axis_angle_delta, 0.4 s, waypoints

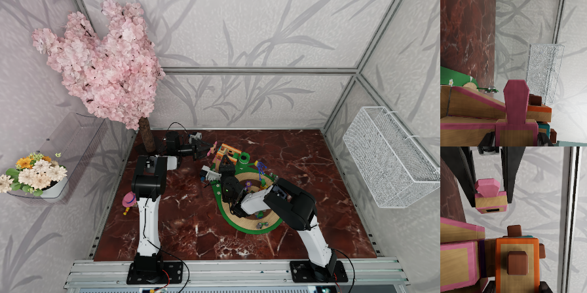R 414 40 148, 100 8 6, -6 -7 100, 31. L 493 104 130, 11 -99 -2, 8 -1 100, 30. Camera -128 68 882, 64 -1 -77, -1 -100 0

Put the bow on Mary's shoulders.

right position: 0.0 -0.2 -1.4; rotation: -0.83 0.51 -0.23 3.7; gripper: 0.0
left position: -0.6 0.3 2.0; rotation: -0.07 -0.95 -0.30 4.8; gripper: 0.0
